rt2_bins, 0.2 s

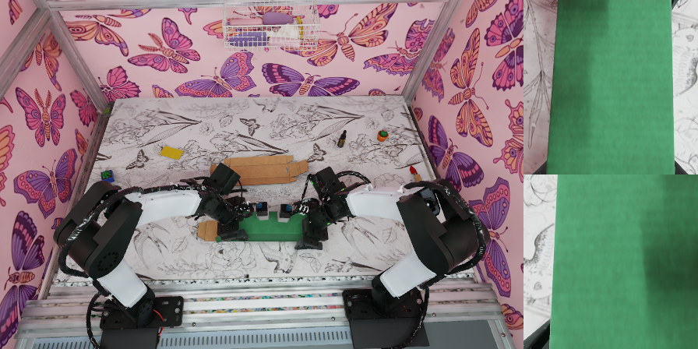R 201 -106 17, -2 54 -84, 100 -6 -6, 88. L 216 43 33, -1 -50 -86, -100 3 -1, 67. Camera -156 9 877, 54 -2 -84, -4 -100 0

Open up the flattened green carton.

0 127 126 133 129 127 129 5 128 128 128 128 128 128 82
